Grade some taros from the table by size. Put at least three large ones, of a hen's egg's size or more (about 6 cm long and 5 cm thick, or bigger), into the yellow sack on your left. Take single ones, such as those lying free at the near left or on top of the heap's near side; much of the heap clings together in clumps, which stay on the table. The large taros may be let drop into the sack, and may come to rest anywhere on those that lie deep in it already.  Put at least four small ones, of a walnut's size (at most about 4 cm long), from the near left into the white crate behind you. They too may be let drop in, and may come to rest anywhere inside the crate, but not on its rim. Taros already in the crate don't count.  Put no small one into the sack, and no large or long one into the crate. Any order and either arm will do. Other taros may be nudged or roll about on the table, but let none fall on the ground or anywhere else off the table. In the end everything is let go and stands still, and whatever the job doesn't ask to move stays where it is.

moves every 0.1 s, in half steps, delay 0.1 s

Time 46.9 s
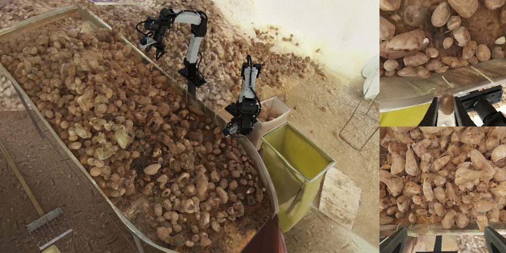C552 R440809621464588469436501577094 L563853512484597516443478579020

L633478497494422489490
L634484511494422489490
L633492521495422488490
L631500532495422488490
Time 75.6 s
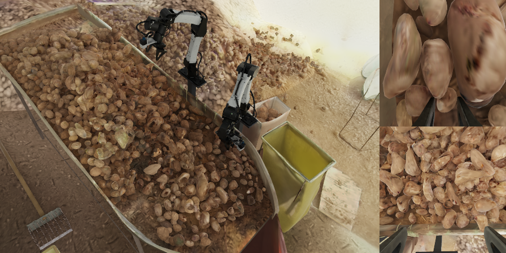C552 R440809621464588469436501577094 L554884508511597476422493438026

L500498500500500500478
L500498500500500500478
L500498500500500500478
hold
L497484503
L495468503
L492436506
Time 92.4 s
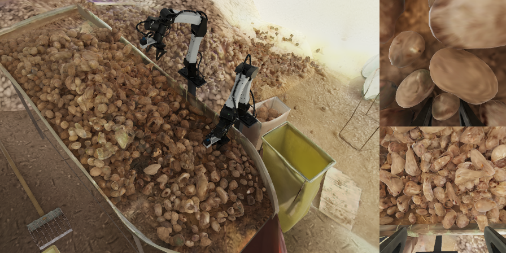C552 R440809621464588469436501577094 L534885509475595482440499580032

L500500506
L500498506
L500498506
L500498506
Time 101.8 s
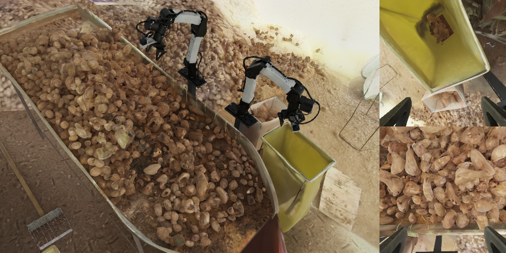C552 R440809621464588469436501577094 L638860531508600496400507498090

L368414387486572501500
L358418395485572502500
L349426408485572502500
L343432418485572502500
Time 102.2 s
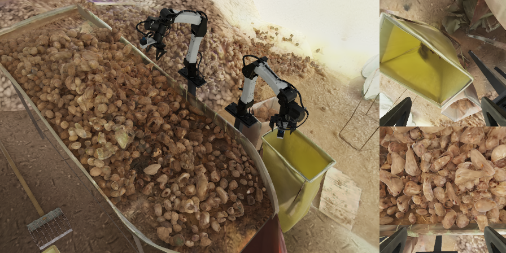C552 R440809621464588469436501577094 L619850510507599488407511536090

L334440432483572504500
L332444440482572505500
L325450454483572507500
L323454462482572508500
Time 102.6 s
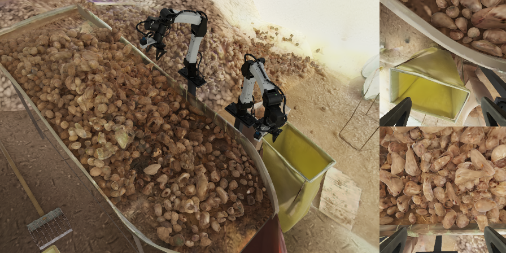C552 R440809621464588469436501577094 L594844496501598481428514568090

L318464477484570510500
L319472485485568511500
L318478495487568512500
L317480500485566514500
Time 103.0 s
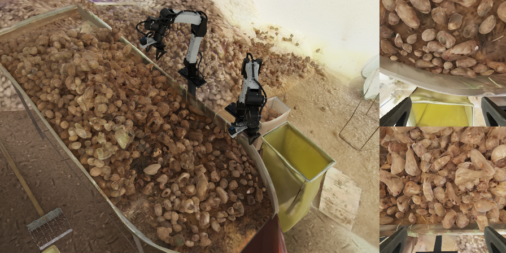C552 R440809621464588469436501577094 L565841493492597478457516589090

L318486511484566515500
L317488521486564517500
L319490533484564518500
L320494545486564519500
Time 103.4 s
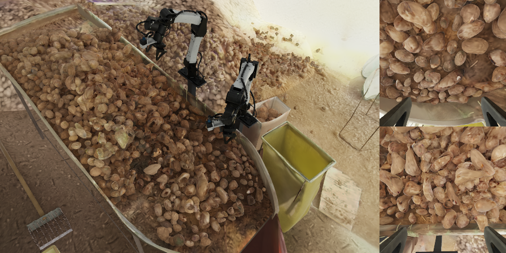C552 R440809621464588469436501577094 L538842496482596480489519598090

L324496559487562521500
L328500570490560521500
L345506577493556520500
L359510579494552519500
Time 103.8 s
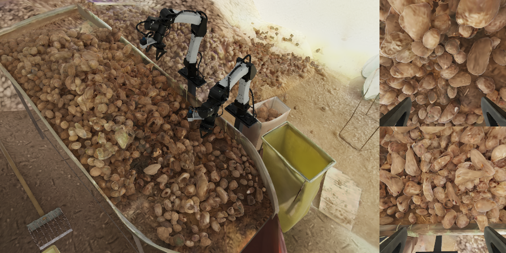C552 R440809621464588469436501577094 L512844506472594483518522596090

L386510570494544519500
L405516563497536516500
L431520546499528513500
L448522535501520511500
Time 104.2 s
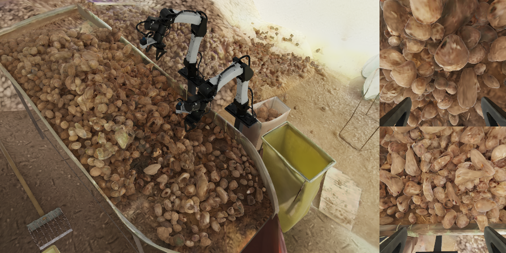C552 R440809621464588469436501577094 L495847517464593488536526590090

L466514521501514511500
L477506517501512508500
L480500514501510508500
L483500514501510508500
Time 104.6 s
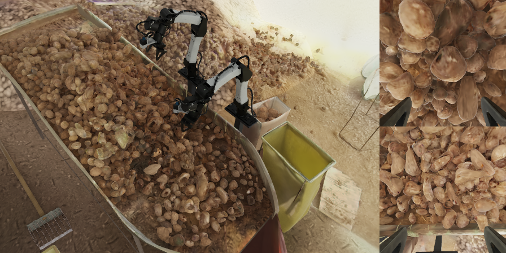C552 R440809621464588469436501577094 L492849518463592488539527588090

L484500515502510507500
L485500514502510507500
L488500514502508507500
L491500511502506504500
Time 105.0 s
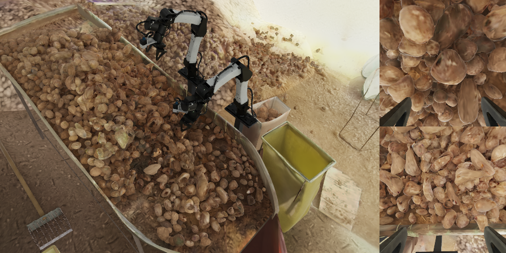C552 R440809621464588469436501577094 L491849519461591489540527587090

L496498507
L497494503
L500494500
L501494498
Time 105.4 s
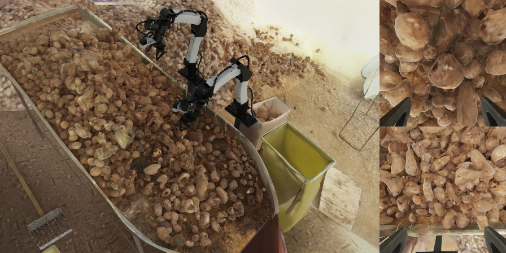C552 R440809621464588469436501577094 L490850520460591491542527587090

L501494498
L501494498
L501496498
L501494498
L501494498
L501494498
L501496498
L501496498
L501496498
L501496498
L501496498
L501496498
L501496498
L493506499
L487516499
L480528499
L476538497
L476548497
L480558496
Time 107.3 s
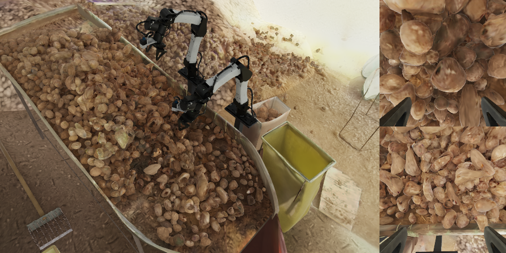C552 R440809621464588469436501577094 L487849520457590490542529586090

L484562497502498494500
L487560497502496494500
L487556497502496494500
L488554495502496494500
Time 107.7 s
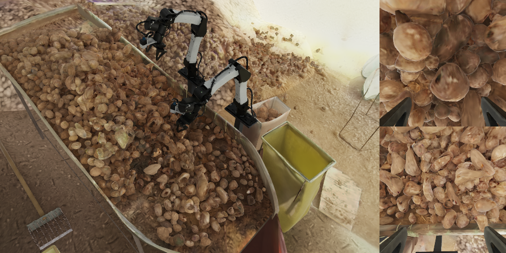C552 R440809621464588469436501577094 L485853520457590490542530586090

L490554496502496494500
L491554498502496494500
L493554499502496494500
L491554498502496494500
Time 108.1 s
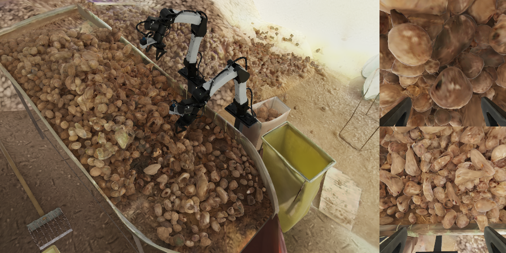C552 R440809621464588469436501577094 L484855519456589490542530586090

L494552498504496493500
L494552498504496493500
L496548499504496493500
L497546500502496494500
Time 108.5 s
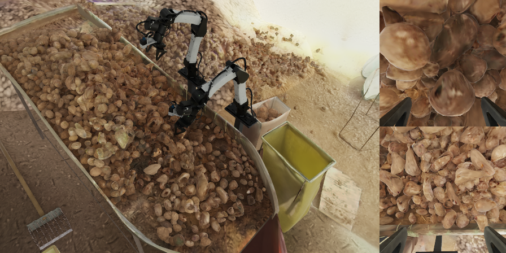C552 R440809621464588469436501577094 L483858519457590490542530586090

L499542502502496494460
L500542500502496494460
L502538501504496493460
L498536490500496494460
